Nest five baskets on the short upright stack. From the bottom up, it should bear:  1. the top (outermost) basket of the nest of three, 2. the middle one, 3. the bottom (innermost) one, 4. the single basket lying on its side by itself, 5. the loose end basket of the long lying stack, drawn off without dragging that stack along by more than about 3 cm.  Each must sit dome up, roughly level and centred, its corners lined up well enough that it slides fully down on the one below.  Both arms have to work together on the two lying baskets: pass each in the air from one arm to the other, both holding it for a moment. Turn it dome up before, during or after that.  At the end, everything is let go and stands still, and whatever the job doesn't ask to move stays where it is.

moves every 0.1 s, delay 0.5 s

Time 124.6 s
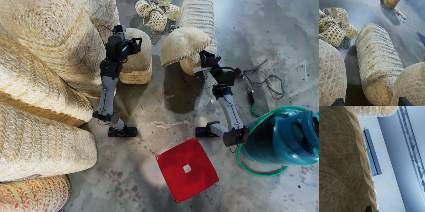C572 R551679383433459562537409480002 L472687403547531582577439479056

R481511494504491496499 L513493487496504490500
R483510495503492496499 L512493488497504492500
R484509497502493496499 L510493488498504492500
R485509497502493497499 L510493488498503493500
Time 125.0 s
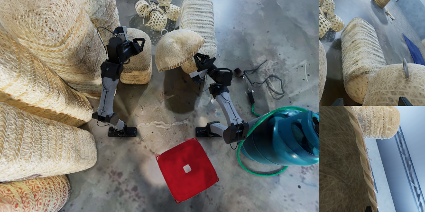C572 R544681380423458548534409475002 L476686401555528579566428480056

R485508497503493497499 L510493488498503493500
R486508498502494497499 L509493489498503494500
R489508500500495497499 L507494490499503495500
R492506500499496498499 L506495491499502497500
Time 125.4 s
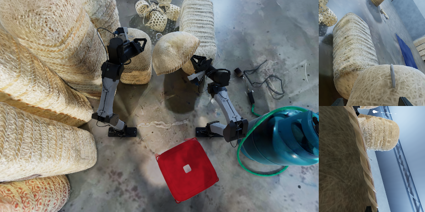C572 R540682377419458540533410472002 L479686399559526577559422480056

R493504501499497499499 L505495492499502498500
R494504501 L505495492
R494504502 L505495492
R494504502 L505494492
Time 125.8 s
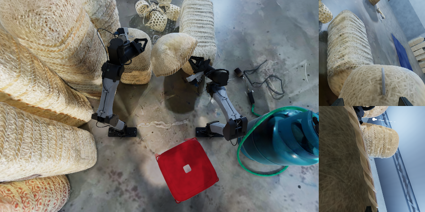C572 R538683376416458535533410470002 L480685398561524576556419481056

R494504502 L505494492
R494504502 L505494492
R494504502 L505494492
R495503502 L505494492
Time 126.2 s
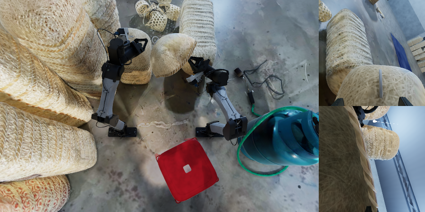C572 R537684376415459533532410471002 L480685398562524575555418481056

R497501501 L503493493
L501492494
L500493496
L500493496
L500493496
L500493496
L500494496
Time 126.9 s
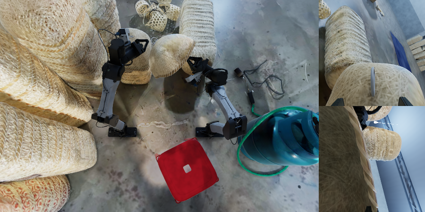C572 R536685376415460533532410472002 L481686397563525574554418482056

L500494496
L500495497
L499495497
L499495497
L499496497
L500496497
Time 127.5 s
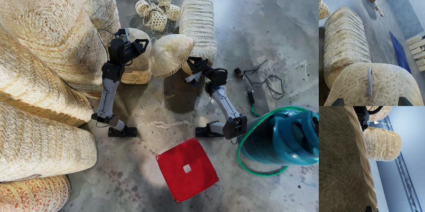C572 R536685376414460532532409472002 L482685397563524574553418481056

L499496497
L499496498
L504498502500500501500
L508500506499501503500
L512503513499501505500
L514511521497500507500
L515515524497499508500
L513514525498498507500
L507509519500498506500
L505508517501498505500
L505508516501498505500
